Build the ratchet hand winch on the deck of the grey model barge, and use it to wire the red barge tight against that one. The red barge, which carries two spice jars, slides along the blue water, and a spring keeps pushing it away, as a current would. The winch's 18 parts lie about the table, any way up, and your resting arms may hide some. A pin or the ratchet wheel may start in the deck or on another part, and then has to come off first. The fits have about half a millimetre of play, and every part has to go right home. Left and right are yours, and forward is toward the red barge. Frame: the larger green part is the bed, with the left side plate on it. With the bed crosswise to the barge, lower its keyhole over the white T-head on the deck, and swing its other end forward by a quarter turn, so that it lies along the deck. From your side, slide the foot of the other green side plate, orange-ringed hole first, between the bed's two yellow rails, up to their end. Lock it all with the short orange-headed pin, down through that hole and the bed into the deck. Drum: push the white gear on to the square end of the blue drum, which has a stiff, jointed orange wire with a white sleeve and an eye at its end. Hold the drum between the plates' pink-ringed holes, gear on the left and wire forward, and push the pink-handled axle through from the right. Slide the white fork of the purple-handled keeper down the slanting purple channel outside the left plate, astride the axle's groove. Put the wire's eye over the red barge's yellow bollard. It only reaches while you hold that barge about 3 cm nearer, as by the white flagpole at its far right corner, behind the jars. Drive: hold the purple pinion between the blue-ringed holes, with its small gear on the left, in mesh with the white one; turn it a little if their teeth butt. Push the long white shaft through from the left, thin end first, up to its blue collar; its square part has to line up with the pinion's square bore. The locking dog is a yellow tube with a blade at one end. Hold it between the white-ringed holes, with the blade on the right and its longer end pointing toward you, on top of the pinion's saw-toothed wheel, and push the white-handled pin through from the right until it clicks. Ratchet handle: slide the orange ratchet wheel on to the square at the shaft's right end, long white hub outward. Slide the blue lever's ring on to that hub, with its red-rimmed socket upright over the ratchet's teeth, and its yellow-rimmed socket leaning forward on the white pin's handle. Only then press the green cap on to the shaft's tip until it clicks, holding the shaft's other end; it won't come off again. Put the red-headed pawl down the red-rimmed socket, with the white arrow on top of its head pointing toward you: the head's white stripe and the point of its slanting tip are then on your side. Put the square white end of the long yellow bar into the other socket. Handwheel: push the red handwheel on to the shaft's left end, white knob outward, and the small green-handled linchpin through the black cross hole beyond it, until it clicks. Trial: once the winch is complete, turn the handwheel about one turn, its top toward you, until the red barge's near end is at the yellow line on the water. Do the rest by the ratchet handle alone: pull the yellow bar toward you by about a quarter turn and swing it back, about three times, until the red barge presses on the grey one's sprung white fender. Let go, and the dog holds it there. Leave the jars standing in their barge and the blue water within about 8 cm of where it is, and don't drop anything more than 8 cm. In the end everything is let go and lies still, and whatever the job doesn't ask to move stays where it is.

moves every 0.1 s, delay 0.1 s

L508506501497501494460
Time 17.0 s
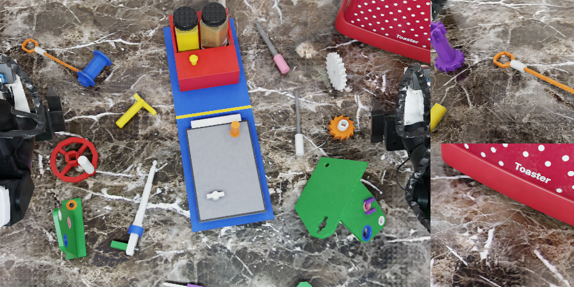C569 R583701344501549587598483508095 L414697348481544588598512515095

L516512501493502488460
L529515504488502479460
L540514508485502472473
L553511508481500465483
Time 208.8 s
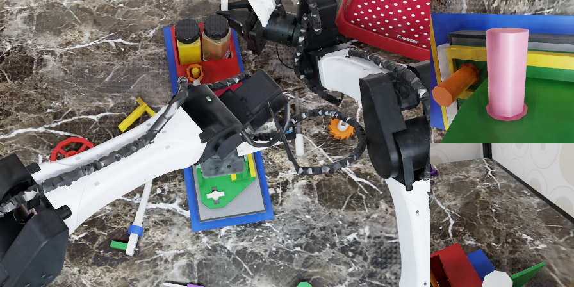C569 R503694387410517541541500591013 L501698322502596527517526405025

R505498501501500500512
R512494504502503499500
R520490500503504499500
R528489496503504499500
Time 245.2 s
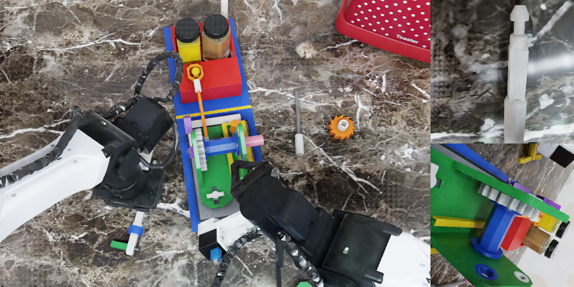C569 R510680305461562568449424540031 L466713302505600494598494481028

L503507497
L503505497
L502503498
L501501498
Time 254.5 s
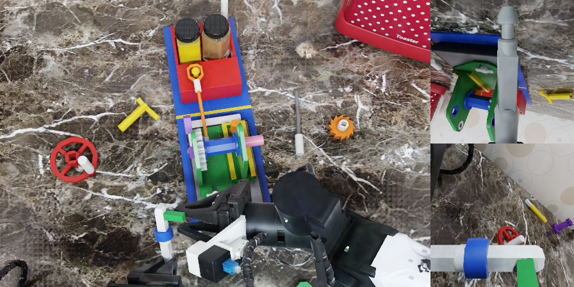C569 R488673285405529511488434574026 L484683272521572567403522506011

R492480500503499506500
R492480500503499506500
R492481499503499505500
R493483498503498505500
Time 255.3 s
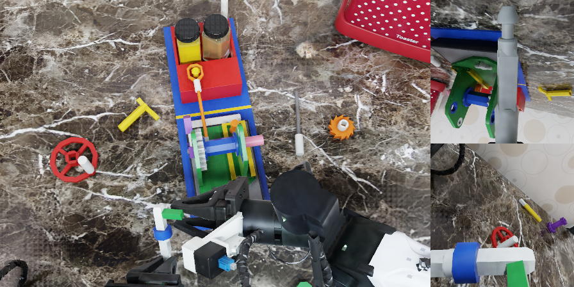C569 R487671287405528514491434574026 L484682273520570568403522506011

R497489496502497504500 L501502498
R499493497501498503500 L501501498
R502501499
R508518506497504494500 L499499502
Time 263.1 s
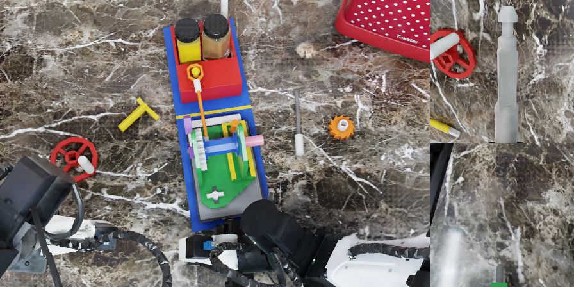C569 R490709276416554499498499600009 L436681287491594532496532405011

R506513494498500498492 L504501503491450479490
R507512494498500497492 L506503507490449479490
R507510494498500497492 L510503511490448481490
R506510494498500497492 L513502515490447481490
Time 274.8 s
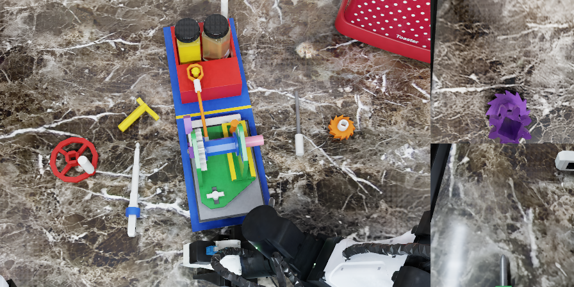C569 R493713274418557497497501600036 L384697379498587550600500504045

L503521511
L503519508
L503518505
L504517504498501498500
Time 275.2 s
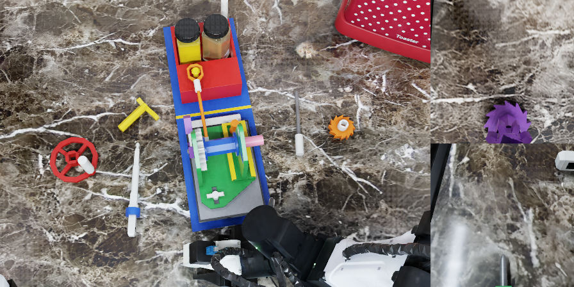C569 R493713274418557497497501600036 L384698381498586551600500503045

L504516503498501498500
L504517503497501498500
L504517503497501498500
L504515502498501498500
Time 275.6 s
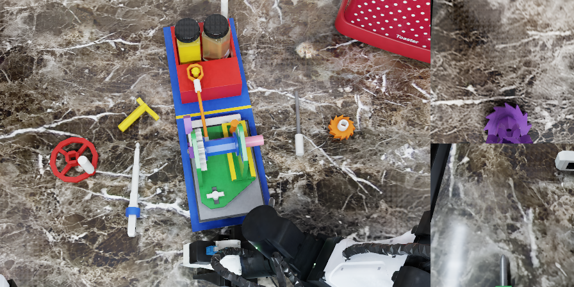C569 R493713274418557497497501600036 L384699382498586551600500503045

L503509500
L502502500
hold
hold
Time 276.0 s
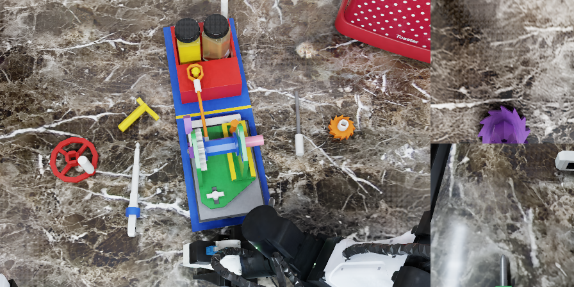C569 R493713274418557497497501600036 L385702382500587550600499502045

hold
hold
L500501498499500500460
L500501498499500500460
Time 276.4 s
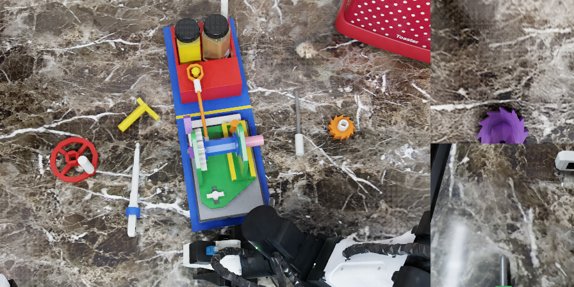C569 R493713274418557497497501600036 L385702382500587550600499502037

L500501498499500500471
L500502498499500500471
L500501498499500500471
L500501498
L500501498
L500501498
L500501498
hold
L500501498
L500501499
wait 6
R502498500499500499510 L501496496498500499490
R504496501499499498510 L502490493496500499490
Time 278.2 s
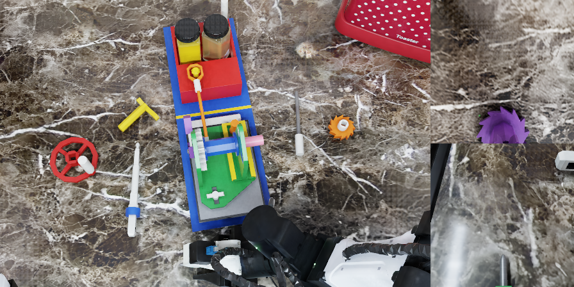C569 R493713274418557497497501600038 L385702382500587550600498502030

R507489504498499498505 L506475492496503499490
R508482507 L509461494498506500490
R509470511499499501500 L525444496503515501490
R507457512500498505500 L542434495505523501490
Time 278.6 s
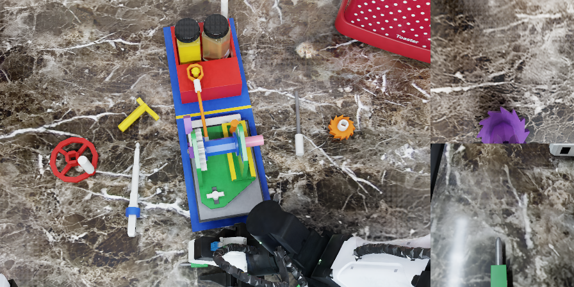C569 R496713275421561497499504600045 L386698379503590544600497499030

R509442514502497509500 L564432491507532501490
R512433515503496512500 L577426490511538501490
R519431515505496514500 L585431485514542500490
R523431513506496515500 L587439481514543500490
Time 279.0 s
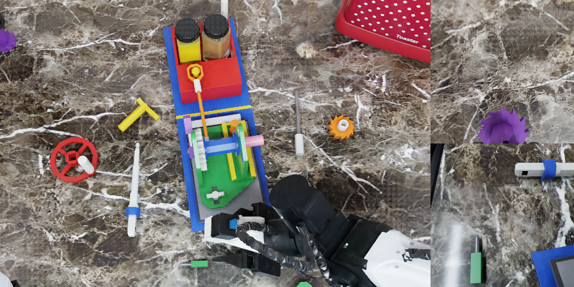C569 R502699282417556501503502600045 L405684376516590541595497470030

R528433510508497516500 L585449475515544499490
R530432509510497518500 L585458469513544498490
R530430511515498519500 L584464462513545497490
R529427514519499520500 L582463459514545496490
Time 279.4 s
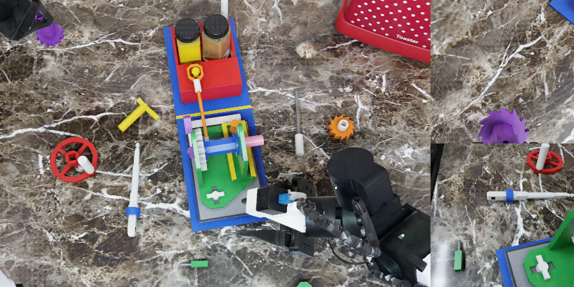C569 R513682289411545510509496599045 L432672369534586538573501432030

R520428520523501519500 L580464452516545495490
R513429526526502517500 L578462448517545494490
R499442527524501514500 L574463442518545492490
R489449527524500513500 L571464439519546491490
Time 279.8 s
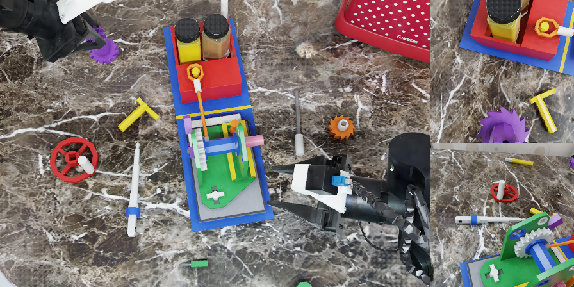C569 R521668297407530524519483597045 L457666355551582525536506407030

R482466520519499510500 L566467434519546489490
R480477514515500509500 L563469431519546487490
R481485505512499507500 L558472428519544485490
R484490501511500507500 L554474427519543484490
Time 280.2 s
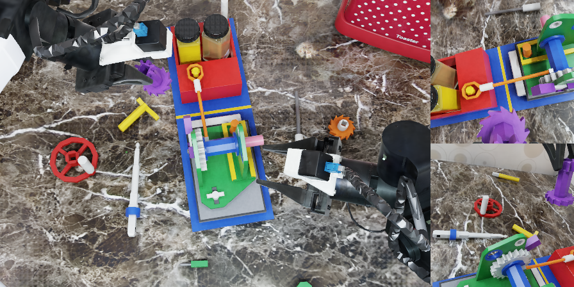C569 R517666303406524526520475595045 L479660335565576508491518402029

R488492500508500506500 L546482434518539484490
R490491499507500505500 L541488443517535483490
R493485500507500505500 L531499456514527484490
R495483500507499505500 L526505466511521486490
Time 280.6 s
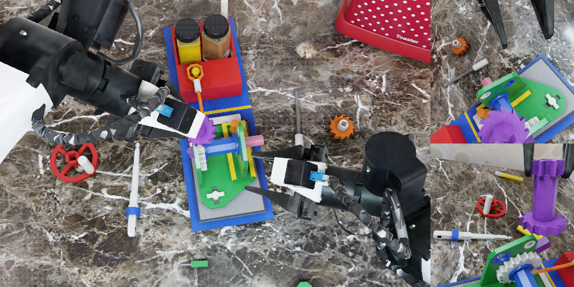C569 R513670302406523525519475595045 L493660313571569488457530415029

R497482501507499505500 L518504476509514488490
R498483501506499505500 L514499482507510489490
R498483500506499505500 L509491490506506490490
R498483500506499504500 L507486495505504491490
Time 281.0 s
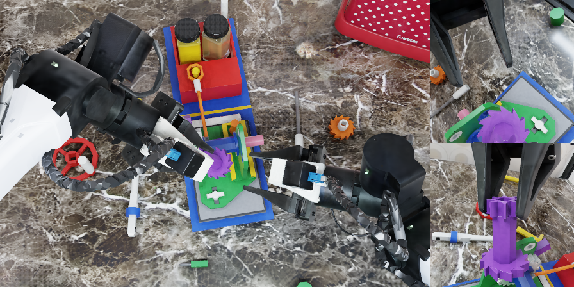C569 R513670302406522526520474595045 L497667305572567480447534423029

R498483500506499504500 L506483497505503491490
R498484500506499504500 L505484497504502492490
R498485500505499504500 L505484496504502492490
R498489499504499503500 L505484496503502493490
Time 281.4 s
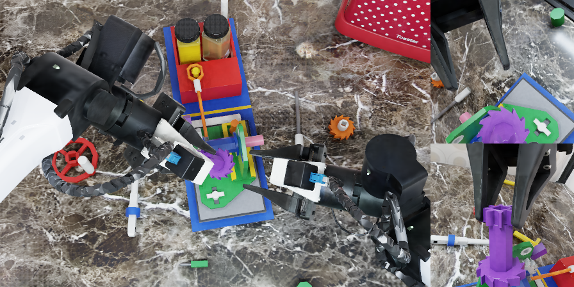C569 R513668302406520526520472594045 L497667305573566480446537424029

R498493499 L504487496502502494490
R499497498 L503492497501501496490
L502497499
hold
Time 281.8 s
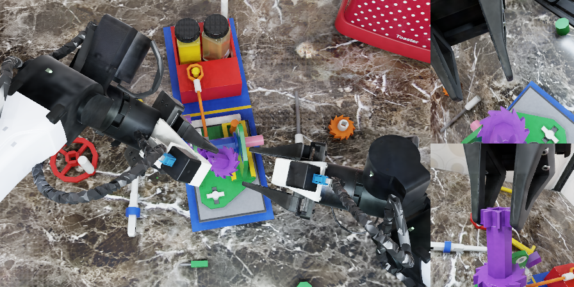C569 R513666302405517527521470593045 L499663304576562481447542426029

hold
hold
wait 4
R495500504500501499500
R490500507501502498500
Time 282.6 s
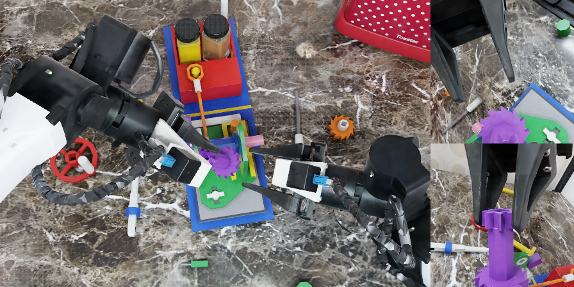C569 R512666302405517526520470593045 L499663304577561481448542426029

R486500509501502498500
R485499512502504498500
R486499513502504499500
R487498513502504500500
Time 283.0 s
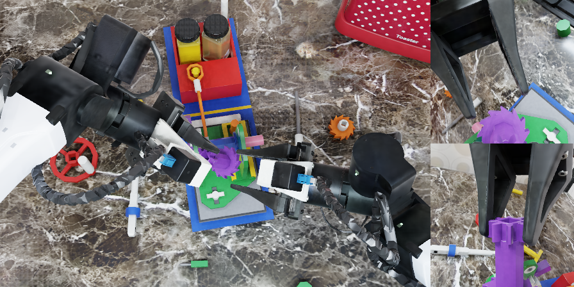C569 R508667301405519524518470594045 L499663304577561481448542426029

R487498514502504501500
R487498513502504501500
R487497512502504501500
R488497512503504501500
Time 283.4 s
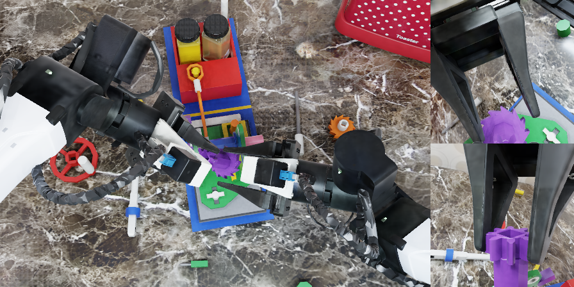C569 R503668303405520524517470594045 L499663304577561481448542426029

R489497511502503501500
R490499511502503500500
R494498509501503500500
R497498508501503500500
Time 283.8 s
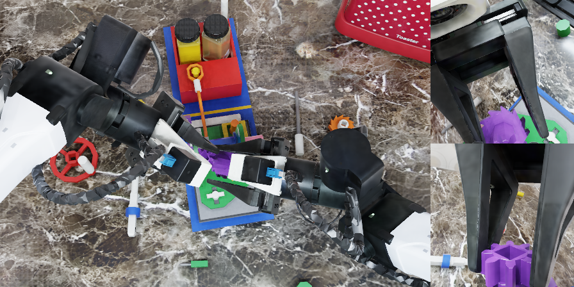C569 R500669304405520524517470594045 L499663304576562481448542426029

R499497508502503501500
R499497508502503501500
R499498507501503501500
R500498507
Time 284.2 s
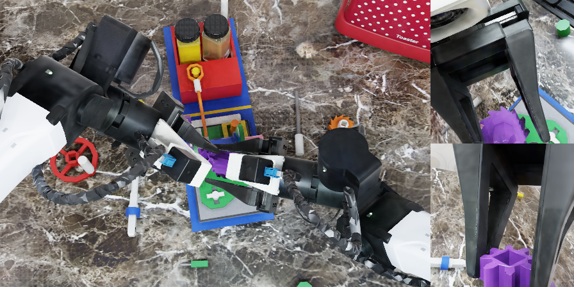C569 R499669304405520524517470594045 L499663304576562481448542426029

R500499506
R500498504
R500499503
hold
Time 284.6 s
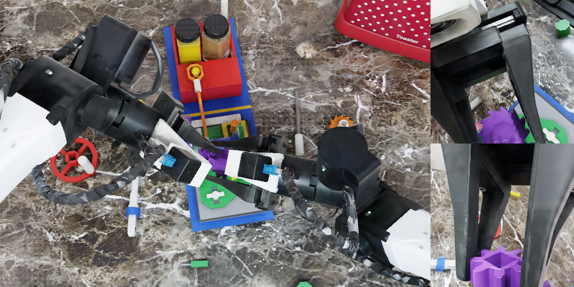C569 R499668305405519526519469593045 L499663304576562481448542426029

hold
hold
hold
R500500500500500500460
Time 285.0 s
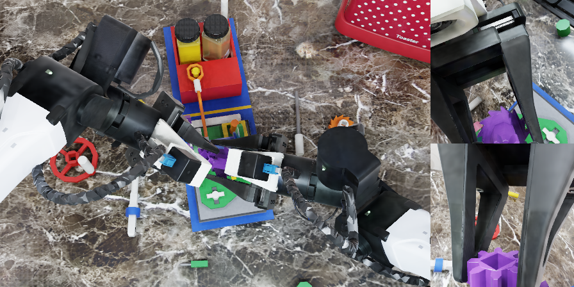C569 R499668306405519526520469593045 L499663304576562481448542426029

R500500500500500500460
R500501500500500499475
R501501501500500499480
R501502501500500499480
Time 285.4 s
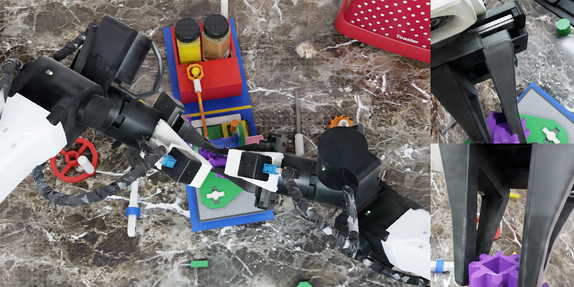C569 R499668305405518526519469593020 L499663304576562481447542426029

R501501500500500499480
hold
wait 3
L500500500500500500528
L500499500500500500528
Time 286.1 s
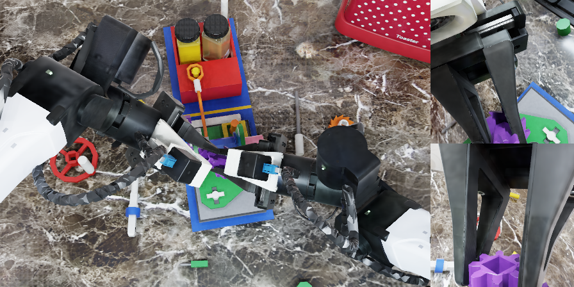C569 R499668305405519526519469593020 L499663304576562481448542426030

L499499500500500500524
L498499500
R499497500 L494497501
R499497500 L491496501500501500500
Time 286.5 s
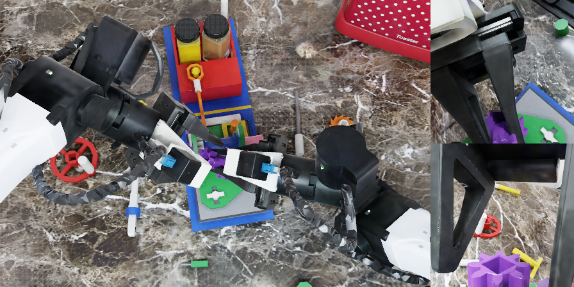C569 R499669306406521526519470593020 L498663304576562480447541426056

R500497500 L488492502
R500497500 L486488503
R499497500 L488486505502501498500
R499497500 L490486505502501498500
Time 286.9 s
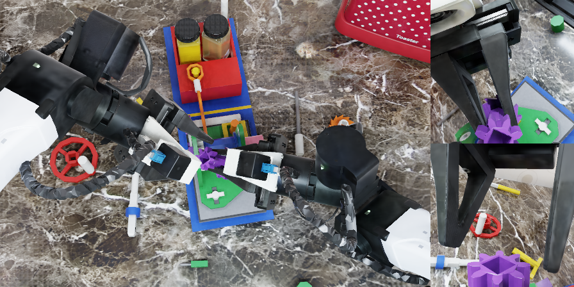C569 R499669306406521526519470593021 L494662305575563481448540425056

R500498500 L495490503501501497500
L499492501501502497500
L501495500500502497500
L502495500501502497500
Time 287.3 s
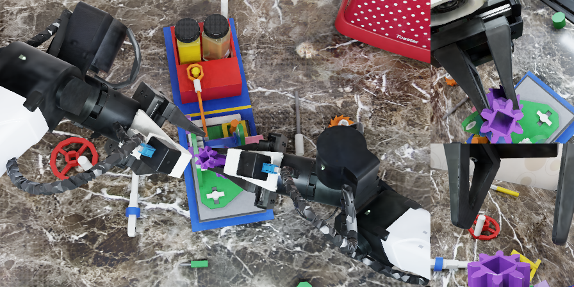C569 R499668306405519526519469593021 L492660306575563482448541425056

L502495501501502497500
L502495501501502497500
L502496501
L501498501
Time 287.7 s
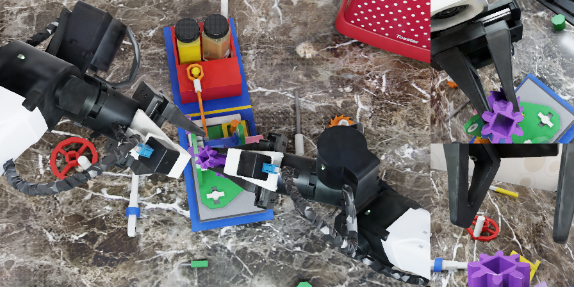C569 R499668306405519526520469593021 L493659306576562482448542426056

hold
L500502501
L500502501
L501503501
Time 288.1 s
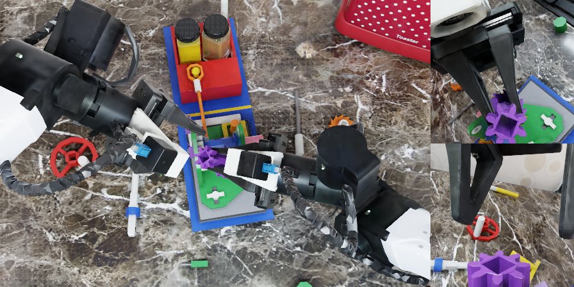C569 R499668306405519526519469593021 L493658306577561482448543426056

L501503501
L500502501
hold
hold
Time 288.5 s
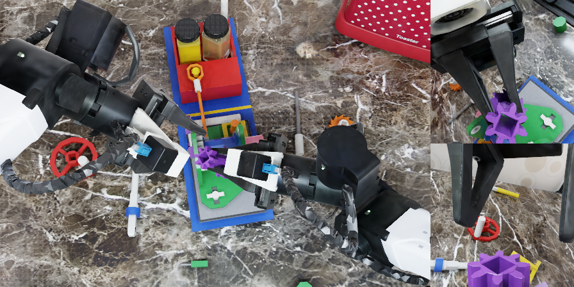C569 R499668306405519526519469593021 L493659306577561481448543426056

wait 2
R501500500499501498490 L500494498499500501500
R502498501497502497490 L501487495498500502500
R508497509497507493490 L501472491497499502500
R513494518497512490490 L501461487496498503500
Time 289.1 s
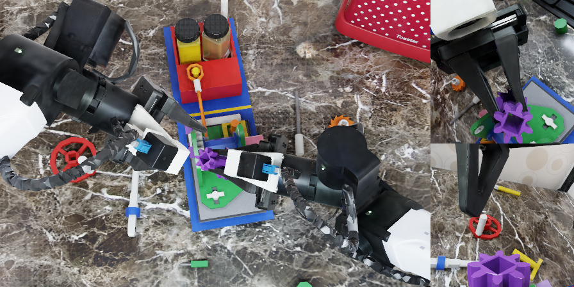C569 R499668305406521526519470594021 L493655306577561481448543426056

R524497528498521484490 L500453478492495507500
R535506534498527479490 L499451469488492511500
R549517534498531472490 L498474455478485521500
R559525533497533468490 L497497446470478529500
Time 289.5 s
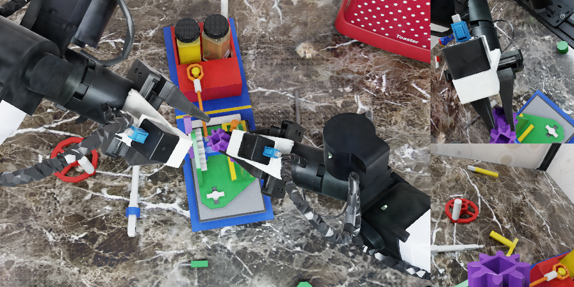C569 R505665312414531541531467589021 L495637301577562482449541424056

R568526527497533464490 L494524442466472537500
R573525521498533463490 L489531445468468540500
R576522515498530462490 L481536449474464541500
R578519511498529461490 L476541453479462543500
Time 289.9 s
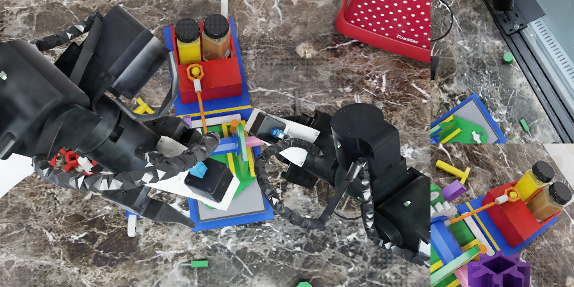C569 R523671320444554563545456578021 L497641281558576472458499409056

R575516508498526463490 L471545458485459543500
R570513505498523464490 L468546463491457543500
R562510502498519468490 L463547469499454542500
R554507501498516471490 L460545474506453540500
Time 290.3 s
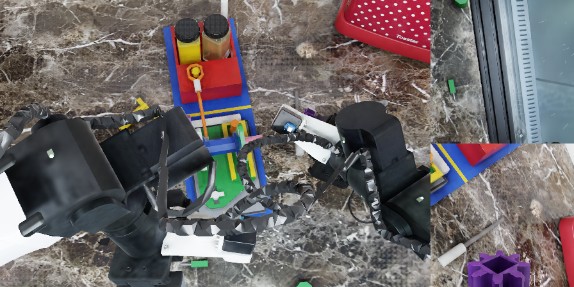C569 R542676322480568571545442568021 L490654263530591470494471405056

R544504500498513476490 L458544484515451535500
R537502500498511479490 L457542492523450531500
R529500500498508483490 L461538505531449521500
R523498500499507487490 L467535514536450514500
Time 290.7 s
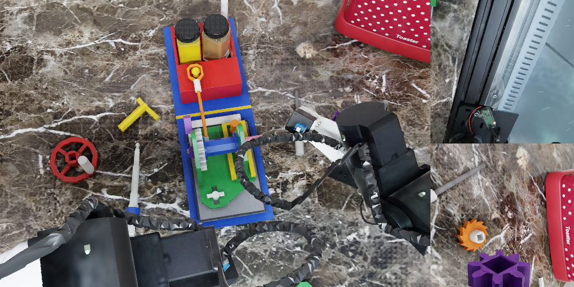C569 R553679322503571570539435565021 L477668252501599485538486409056

R516496500499505491490 L480529526540452501500
R510496501500503494490 L491525533543454492500
R507495501500502495490 L507517542544459481500
R506495501500502496490 L520511549543463474500
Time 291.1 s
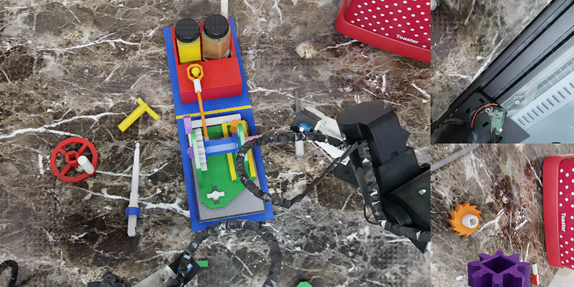C569 R556679322509571569537433564021 L469679254491598516570518431056

R506495501500502496490 L536498563542467468500
R506496501500502496490 L546489572541471466500
R505496501500502497490 L547480584540472467500
R504498500 L542477592540472471500
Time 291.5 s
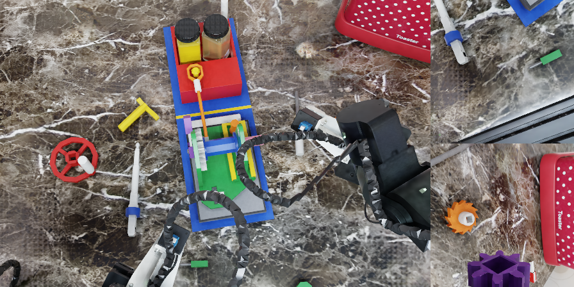C569 R557678322510571570536432564021 L478681268504588547591515463056

R502500500 L522492581538470475500
L506507567537469479500
L485530529528476485500
L473543500521483489500
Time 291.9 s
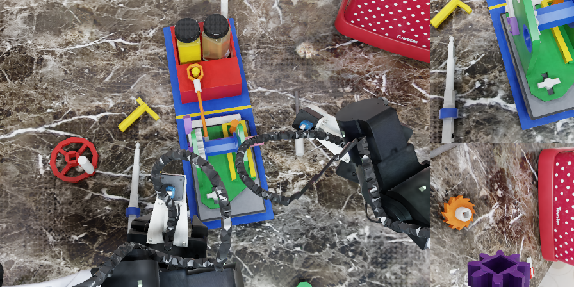C569 R558678322513571569536432564021 L484684289502571571600504493056

L465540484516490491500
L464535480514495493500
L466524487513496494500
L469517493513497494500
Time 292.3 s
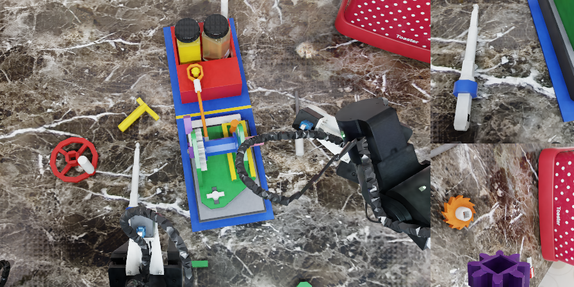C569 R558678322513571569536432564021 L473701282498565576600502500056

L476508499512499495500
L480504502512500497500
L488498505511500498500
L493493506510501498500
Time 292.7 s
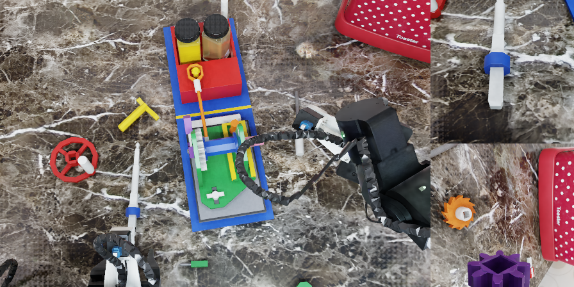C569 R558678322513571569536432564021 L465707279498563578600501502056

L496492508510501498500
L496491508510501499500
L496491508510501500500
L496491508510502500500
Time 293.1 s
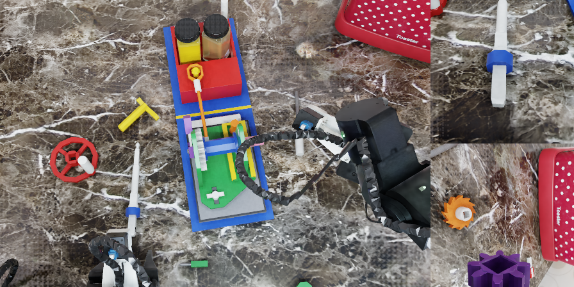C569 R558678322513571569536432564021 L465707279499562579600499503056

L496492507509502501500
L497493506507501501500
L500494504505501500500
L500496503
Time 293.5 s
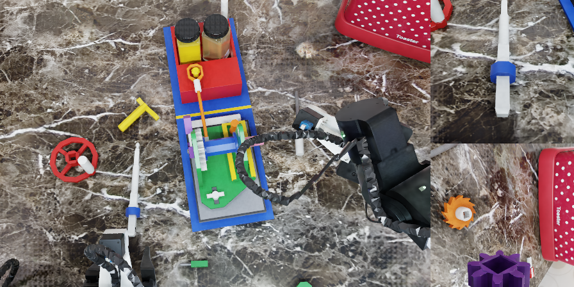C569 R558678322513571569536432564021 L464706280500557582600499501056

L499498501
hold
hold
hold
